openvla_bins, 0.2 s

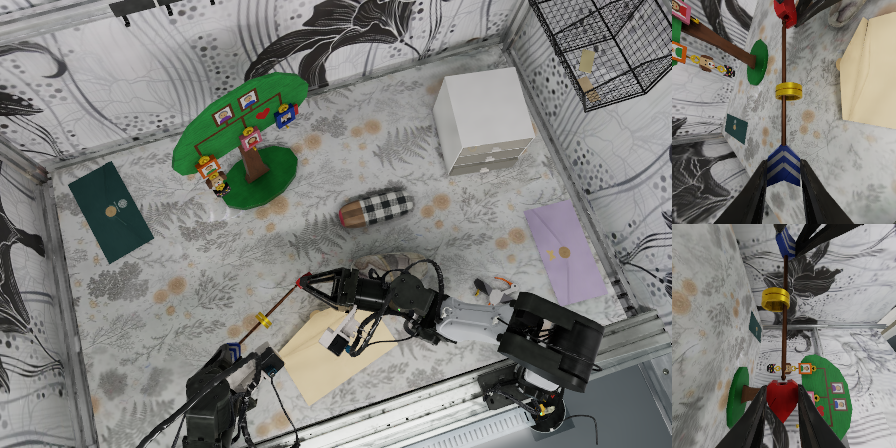R -49 109 944, -98 -17 6, 0 -31 -95, 32. L -181 228 893, -2 -47 88, 58 71 39, 31. Camera 1112, 0 -28 -96

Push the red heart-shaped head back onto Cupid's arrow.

128 128 128 128 128 128 0 128 128 128 128 128 128 0
